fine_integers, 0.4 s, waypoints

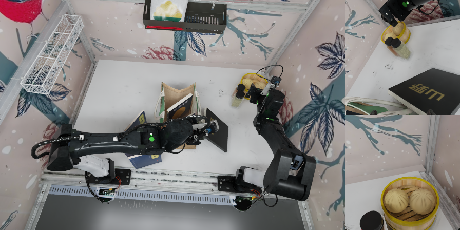R 407 -394 216, 94 -23 -25, -25 -97 -4, 93. L 170 -96 276, 61 -71 -35, -76 -40 -52, 42. Camera -147 23 889, 49 0 -87, 5 -100 3
40714,-39421,21646,23700,-3428,18439,9300,17007,-9569,27623,18516,-16348,16910,4188

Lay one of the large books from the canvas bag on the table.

40715,-39420,21660,23685,-3427,18459,9300,14092,-12723,24678,16093,-23404,19222,4250
